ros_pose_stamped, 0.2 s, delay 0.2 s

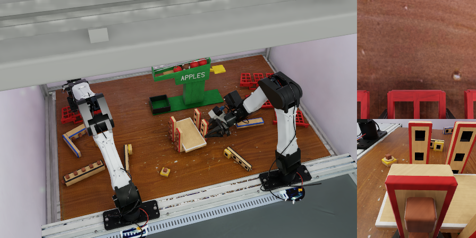R 264 -60 54, -14 95 -27, 99 15 1, 31. L 578 434 30, 47 9 -88, 17 -99 0, 47. Camera -598 311 1164, 65 -19 -74, -27 -96 1
right_pose: {position: {x: 0.2644, y: -0.0603, z: 0.0540}, orientation: {x: -0.517, y: -0.604, z: -0.397, w: 0.457}}
right_gripper: {position: 0.0310}
left_pose: {position: {x: 0.5781, y: 0.4340, z: 0.0301}, orientation: {x: -0.965, y: -0.083, z: -0.248, w: 0.023}}
left_gripper: {position: 0.0468}

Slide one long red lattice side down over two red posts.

right_pose: {position: {x: 0.2643, y: -0.0606, z: 0.0540}, orientation: {x: -0.518, y: -0.605, z: -0.397, w: 0.457}}
right_gripper: {position: 0.0000}
left_pose: {position: {x: 0.5826, y: 0.4346, z: 0.0638}, orientation: {x: -0.963, y: -0.083, z: -0.255, w: 0.022}}
left_gripper: {position: 0.0018}
